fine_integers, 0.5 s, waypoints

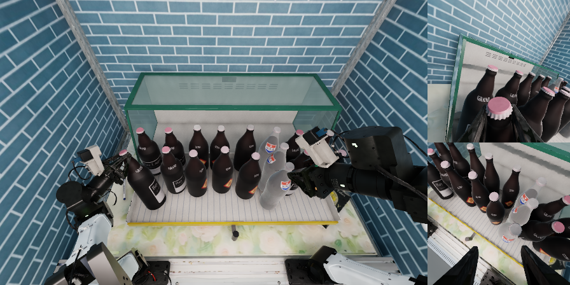R 192 -175 387, 58 39 -71, 56 -83 1, 59. L 310 358 289, 88 -45 11, -46 -81 37, 32. Camera -61 61 798, 65 -2 -76, -1 -100 1
19161,-17487,38703,-26044,-8067,-10675,5869,30992,35750,28926,17572,-872,17967,3246

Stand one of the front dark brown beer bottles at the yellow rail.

19145,-17516,38690,-26055,-8060,-10666,5944,28276,32886,29828,17484,-3555,20405,0
